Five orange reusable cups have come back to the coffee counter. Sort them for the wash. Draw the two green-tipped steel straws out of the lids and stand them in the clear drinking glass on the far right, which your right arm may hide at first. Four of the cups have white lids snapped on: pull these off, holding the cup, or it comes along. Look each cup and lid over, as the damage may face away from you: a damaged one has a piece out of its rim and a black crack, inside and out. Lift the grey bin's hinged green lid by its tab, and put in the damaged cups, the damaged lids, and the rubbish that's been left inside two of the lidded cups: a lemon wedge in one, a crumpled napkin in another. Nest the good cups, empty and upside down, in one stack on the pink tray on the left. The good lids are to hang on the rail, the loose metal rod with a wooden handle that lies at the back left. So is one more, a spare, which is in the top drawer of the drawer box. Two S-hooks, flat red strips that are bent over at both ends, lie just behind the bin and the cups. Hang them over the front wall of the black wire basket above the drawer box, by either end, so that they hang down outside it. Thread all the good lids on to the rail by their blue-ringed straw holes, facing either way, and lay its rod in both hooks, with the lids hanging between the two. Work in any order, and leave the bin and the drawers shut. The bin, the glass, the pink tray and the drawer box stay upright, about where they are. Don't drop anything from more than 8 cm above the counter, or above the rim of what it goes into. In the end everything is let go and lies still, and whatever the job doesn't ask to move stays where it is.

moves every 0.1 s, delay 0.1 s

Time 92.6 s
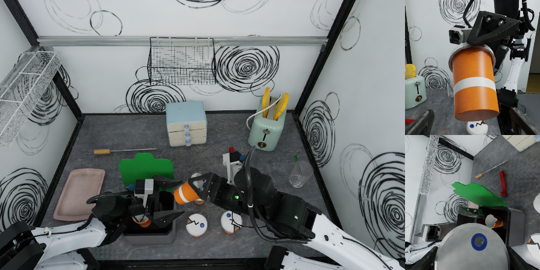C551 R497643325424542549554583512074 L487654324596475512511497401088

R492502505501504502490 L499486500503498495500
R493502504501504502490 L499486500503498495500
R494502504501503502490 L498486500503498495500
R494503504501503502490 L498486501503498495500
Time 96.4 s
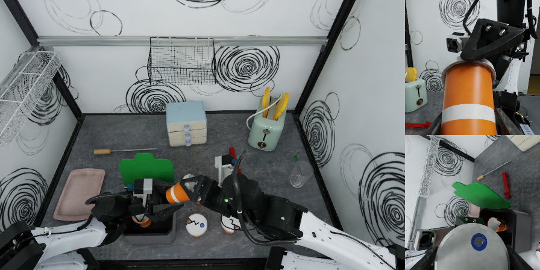C551 R492645325425540552553584512074 L487652324595473512512499401053

L499494500501498497478
L499494501501499498478
L498494500
L499495500
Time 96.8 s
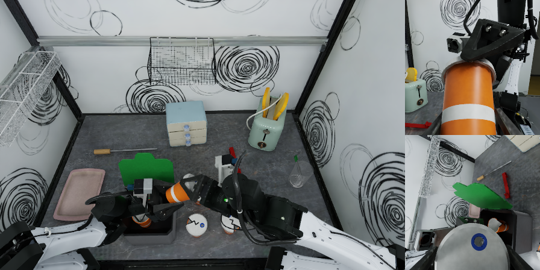C551 R492645326425540553553584512074 L487651324595473512513499401052

L499495500
L499495500
L499495500
R506497501 L499494500
R513493502 L499495500
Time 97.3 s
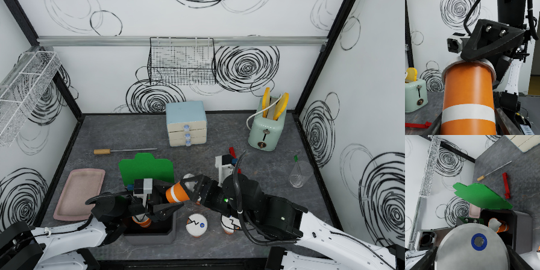C551 R492645326425539552552584512074 L487651324595472512513499401052

R519489502 L499495500
R524486501 L499496500
R525487492501502498490 L498497500
R520489480 L498497499
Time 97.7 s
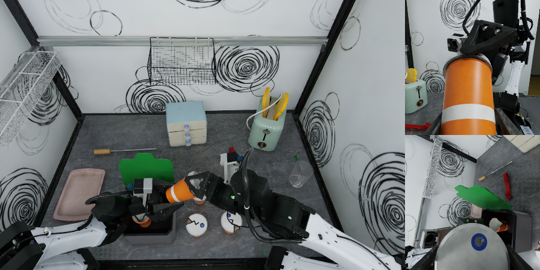C551 R497642326423538552550586511074 L487651324595472512512499401052

R515493469 L499497499
R514495468500502497490 L499497499
R516497475500505497490 L499497499
R517497484500508497490 L498498500
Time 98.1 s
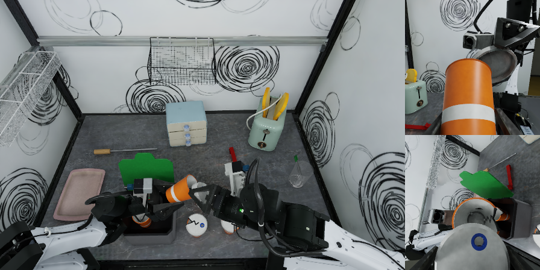C551 R498641315420538547550585515074 L487651324595472512512499401052

R517498491500509498490 L498498500
R516497494500509498490 L498497500
R515496497501509499490 L499498499
R513496498501508498490 L499498499
